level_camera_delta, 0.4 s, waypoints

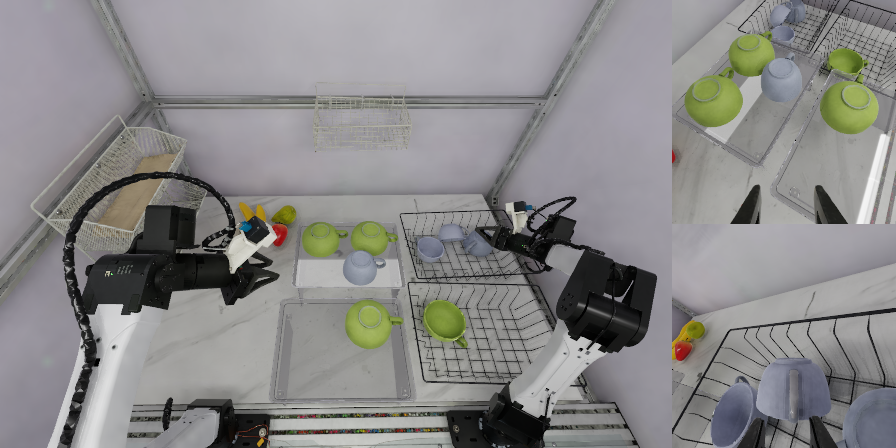R 452 677 547, -62 34 71, 74 57 37, 29. L -124 475 284, 70 60 38, 48 -1 -88, 30. Camera 796, 1 76 64, 100 -1 0

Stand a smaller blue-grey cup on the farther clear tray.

R506506499499502501499 L500500500500500500499
